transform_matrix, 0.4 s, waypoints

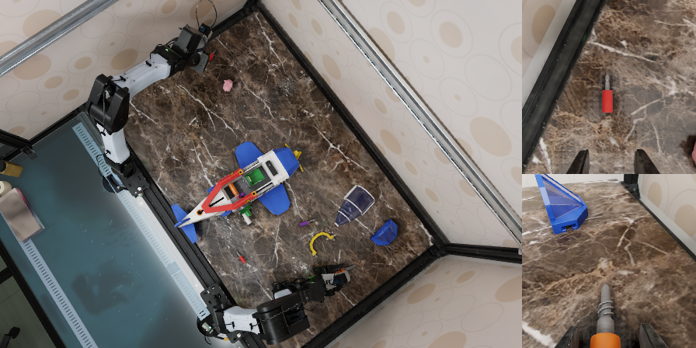R 407 -437 18, 89 -26 -38, -28 -96 0, 43. L 455 465 92, 46 22 -86, 39 -92 -2, 32. Camera 262 -157 1346, 9 12 -99, 81 -59 0
right matrix: 0.368 -0.281 0.886 0.407 -0.110 -0.960 -0.259 -0.437 0.923 -0.003 -0.384 0.018; gripper: 0.043
left matrix: 0.796 0.395 0.459 0.455 0.329 -0.918 0.220 0.465 0.508 -0.024 -0.861 0.092; gripper: 0.032

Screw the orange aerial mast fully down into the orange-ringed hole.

right matrix: 0.389 -0.275 0.879 0.409 -0.108 -0.961 -0.253 -0.436 0.915 0.004 -0.404 0.010; gripper: 0.044
left matrix: 0.796 0.395 0.458 0.455 0.329 -0.918 0.221 0.465 0.508 -0.025 -0.861 0.092; gripper: 0.031
